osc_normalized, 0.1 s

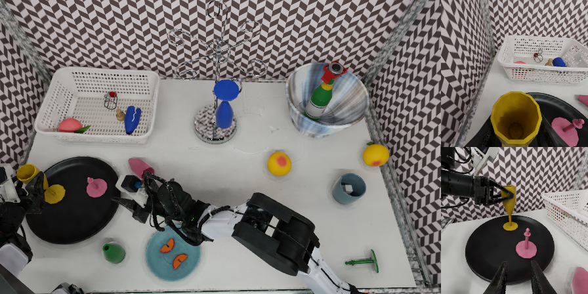R 270 239 101, 30 95 -13, 95 -30 -1, 29. L 303 457 132, 97 -1 -25, 0 -100 4, 46. Camera -12 4 851, 49 -4 -87, -2 -100 3

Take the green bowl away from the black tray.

[0.000, 0.000, 0.000, 0.000, 0.000, 0.000, 0.37, 0.002, -0.001, -0.013, 0.003, 0.006, 0.001, 1.00]
